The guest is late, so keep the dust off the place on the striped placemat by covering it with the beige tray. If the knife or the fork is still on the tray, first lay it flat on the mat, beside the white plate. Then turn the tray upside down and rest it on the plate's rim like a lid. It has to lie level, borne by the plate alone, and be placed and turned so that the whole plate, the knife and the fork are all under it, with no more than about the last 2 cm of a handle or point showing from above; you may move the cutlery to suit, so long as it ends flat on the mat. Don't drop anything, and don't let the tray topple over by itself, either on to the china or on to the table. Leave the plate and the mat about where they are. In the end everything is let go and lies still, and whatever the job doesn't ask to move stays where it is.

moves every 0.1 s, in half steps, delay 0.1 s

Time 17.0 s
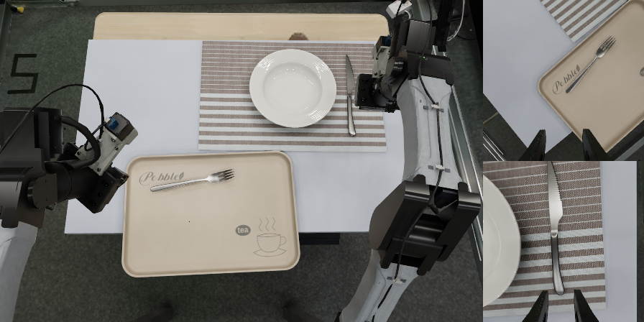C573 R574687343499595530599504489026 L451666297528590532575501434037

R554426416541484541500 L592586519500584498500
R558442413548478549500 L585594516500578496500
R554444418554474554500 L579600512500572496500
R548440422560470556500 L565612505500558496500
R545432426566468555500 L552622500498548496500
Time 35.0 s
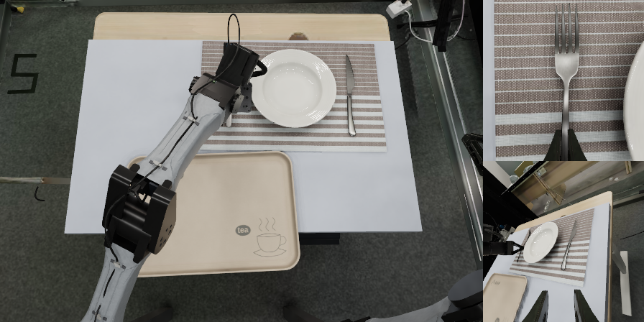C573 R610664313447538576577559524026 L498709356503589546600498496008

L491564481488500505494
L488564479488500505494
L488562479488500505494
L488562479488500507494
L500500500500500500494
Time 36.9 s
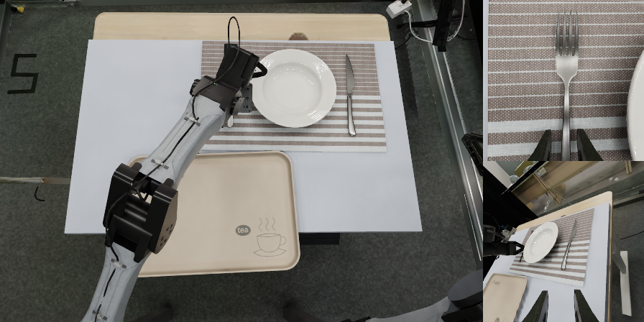C573 R610664313447538576577559524026 L499710357504588548600498496026

L498510494
L498510494
L498488494
L495466492
L495432488
L495402488
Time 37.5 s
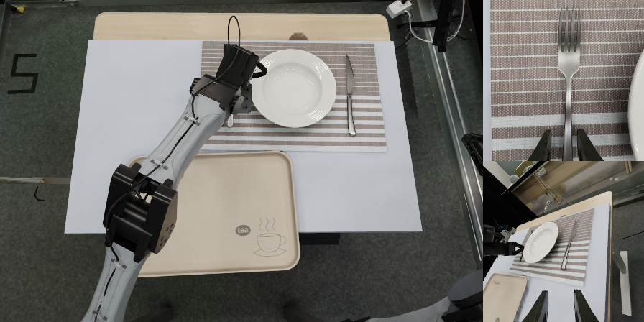C573 R610664313447538576577559524026 L498709356503589546600499496026

L492382473504504500500
L489362459508506499500
L487362431510516503500
L480384399507526512500
L480430371502538522500
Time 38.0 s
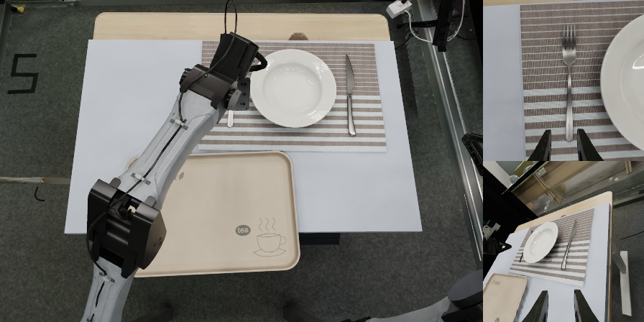C573 R610664313447538576577559524026 L496690347503589546600500493026

L481462357500548530500
L482486345499558536500
L482492341499564540500
L482492341499566542500
L480494341501568542500
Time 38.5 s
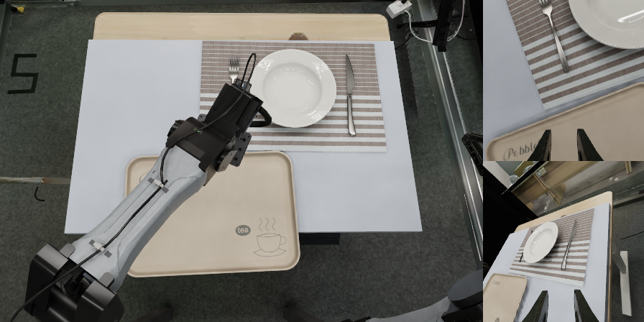C573 R610664313447538576577559524026 L494683317502590544590518461026

L478496341501568542500
L474500339501568544500
L472504340499566544500
L472508342499566546500
L471514350499562544500
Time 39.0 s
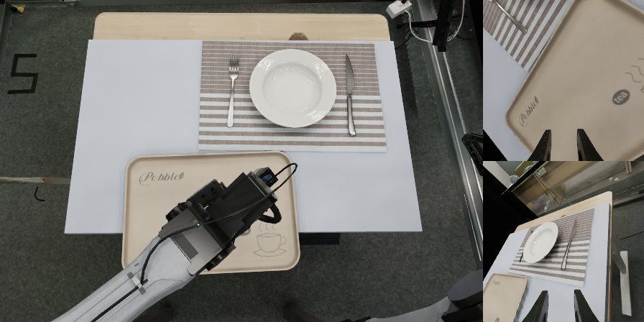C573 R610664313447538576577559524026 L494681284499590544556537426026

L471520356501560542500
L471538378503550536500
L470554394502544532500
L466582424502530526500
L468602444500522522500
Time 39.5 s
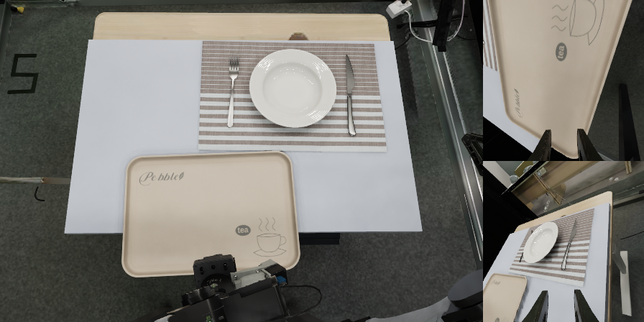C573 R610664313447538576577559524026 L493686256497589545513545412026

L472576472501510514500
L473544486501502512500
L476522496501498508500
L478518498500498506500
L478520498498498506500
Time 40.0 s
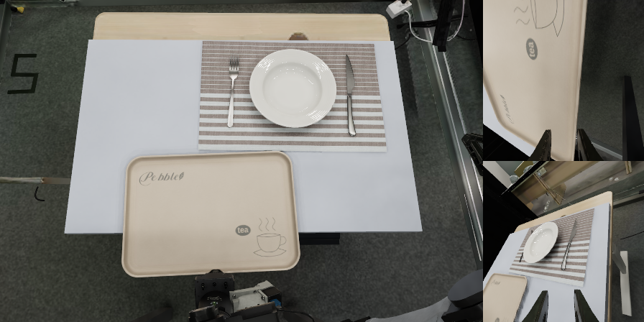C573 R610664313447538576577559524026 L491694251496589546504546412026

L478520498498498506500
L478520498498498506500
L478520498498498506500
L478520498498498506500
L482514497
L490506499
L496502500
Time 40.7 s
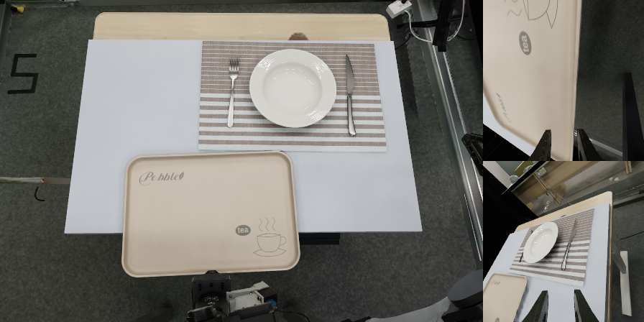C573 R610664313447538576577559524026 L489696251494589546503546411026

hold
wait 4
L498502498500500500540
L498500500500500500540
L500500500500500500537
L500498500500500500519
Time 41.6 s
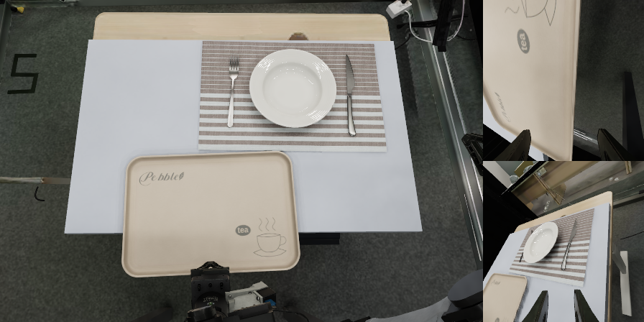C573 R610664313447538576577559524026 L489697251493589546503546411070

L500498500500500500509
hold
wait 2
L501524516510500499500
L500544528516500501500
L490554533519500507500
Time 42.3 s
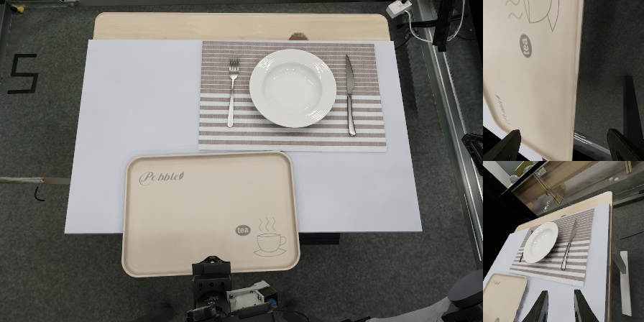C573 R610664313447538576577559524026 L490699252496588548505548412084

L484538523513500511500
L486530523513502509500
L492528525512502505500
L488530523513502507500
L485528519511502509500
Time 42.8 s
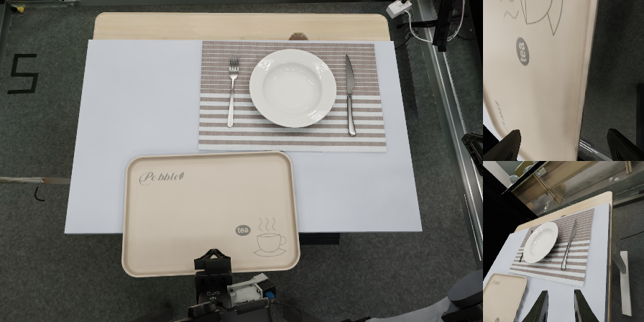C573 R610664313447538576577559524026 L490707256496583556505556417084

L489522517509502509500
L489518517509500509500
L489518517507500508500
L491518515506500506500
L491518515507502508500
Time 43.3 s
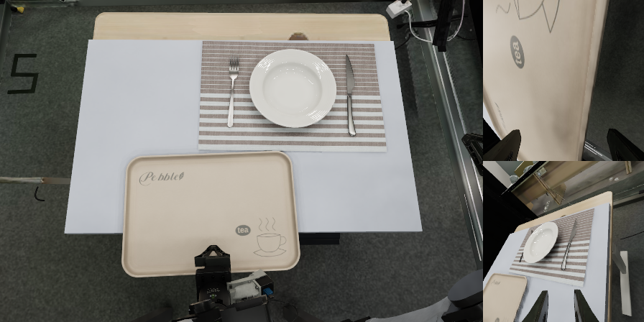C573 R610664313447538576577559524026 L490710259495580560505560420084

L491514511505502508500
L488508507503502508500
L490504507502500506500
L492504505
L494504504
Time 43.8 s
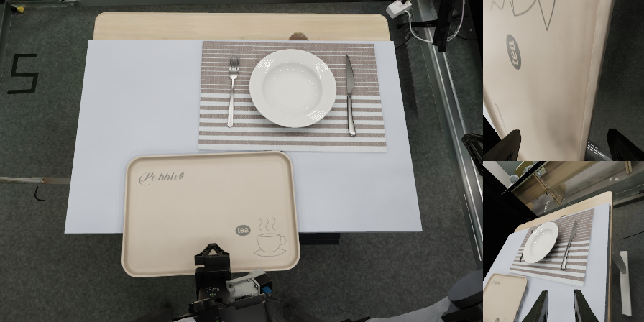C573 R610664313447538576577559524026 L489712260494579562504562421084

L494504504
L494504504
L494504504
L494506504
L494506504
L494504504
L494504504
L494504504
L494504504
L494504504
L494504504
L494504502
L496502502
hold
